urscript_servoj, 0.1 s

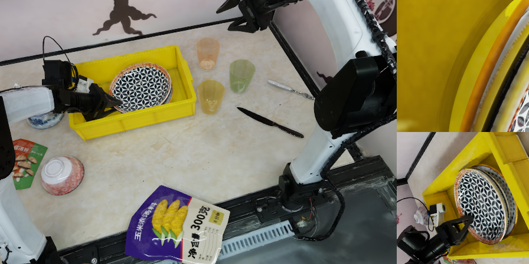R joints -5 95 105 -66 -40 45, 396 -238 305, 48 59 -65, -41 -50 -76, 46. L joints -14 118 74 -16 39 -42, 426 98 40, 23 -69 -68, 21 -65 73, 18. Camera -112 -12 711, 48 -15 -87, -29 -96 0
servoj([-0.0939, 1.6633, 1.8252, -1.1517, -0.6913, 0.7936]) # right
rq_move(130) # right
servoj([-0.2390, 2.0667, 1.2839, -0.2760, 0.6846, -0.7376]) # left
rq_move(206) # left

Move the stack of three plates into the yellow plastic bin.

servoj([-0.1275, 1.6750, 1.8274, -1.1946, -0.7002, 0.6672]) # right
rq_move(127) # right
servoj([-0.2449, 2.0826, 1.2684, -0.3601, 0.6556, -0.7249]) # left
rq_move(122) # left
